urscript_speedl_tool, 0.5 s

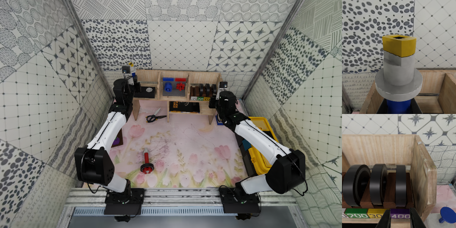R 266 558 580, 5 29 95, 100 0 -5, 25. L -200 473 631, 2 1 100, 100 2 -2, 24. Camera 881, 1 78 62, 100 -1 0

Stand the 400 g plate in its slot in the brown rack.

speedl(in_tool([0.000, 0.000, 0.000, 0.00, 0.00, 0.00]), a=5) # right
rq_move(187) # right
speedl(in_tool([-0.033, -0.006, 0.037, 0.01, -0.04, -0.01]), a=5) # left
rq_move(255) # left
